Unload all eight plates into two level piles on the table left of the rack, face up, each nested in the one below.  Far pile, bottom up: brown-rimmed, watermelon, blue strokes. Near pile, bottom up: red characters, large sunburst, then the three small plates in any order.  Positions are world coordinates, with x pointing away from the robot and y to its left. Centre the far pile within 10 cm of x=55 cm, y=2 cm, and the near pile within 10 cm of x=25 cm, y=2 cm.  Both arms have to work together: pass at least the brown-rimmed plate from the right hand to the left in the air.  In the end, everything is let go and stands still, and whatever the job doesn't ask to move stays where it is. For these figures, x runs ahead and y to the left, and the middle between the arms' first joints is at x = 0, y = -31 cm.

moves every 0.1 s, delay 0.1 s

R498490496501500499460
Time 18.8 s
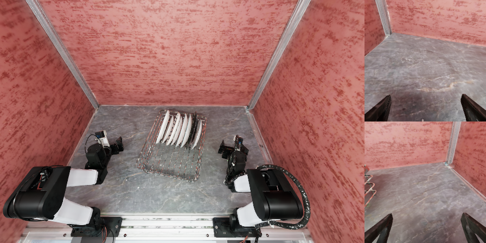C550 R567678360522523595597500478093 L399680366489531594599491515094

R496480492501501497460
R491455483503502494460
R486438475503503491471
R485433470501505490481
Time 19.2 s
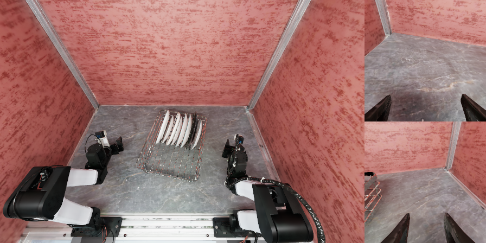C550 R564668357522517596598499478038 L399680366489531594599491515094

R487437470496508489495
R487465478486511496500
R487491484477514503500
R485521491469516512500
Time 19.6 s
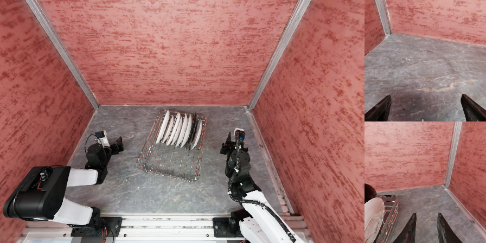C550 R556642350524509597597497476026 L399680366489531594599491515094

R484539494465518519500
R472540489469518518500
R461533483475517516500
R444517474485515509500
